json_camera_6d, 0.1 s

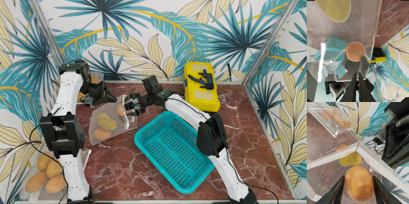R -140 32 875, -90 32 30, -34 -94 -2, 58. L -179 -8 830, 68 37 64, -6 -84 54, 4. Camera 875, 3 -63 -78
{"right": {"position": [-0.140, 0.032, 0.875], "rotation": [-0.275, 0.115, -0.954, -0.339, -0.941, -0.016], "gripper": 0.058}, "left": {"position": [-0.179, -0.008, 0.830], "rotation": [-0.734, 0.403, 0.546, -0.057, -0.838, 0.542], "gripper": 0.004}}

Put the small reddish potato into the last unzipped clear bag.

{"right": {"position": [-0.157, 0.029, 0.890], "rotation": [-0.296, 0.146, -0.944, -0.304, -0.951, -0.052], "gripper": 0.040}, "left": {"position": [-0.173, -0.006, 0.823], "rotation": [-0.719, 0.420, 0.554, -0.048, -0.825, 0.563], "gripper": 0.000}}
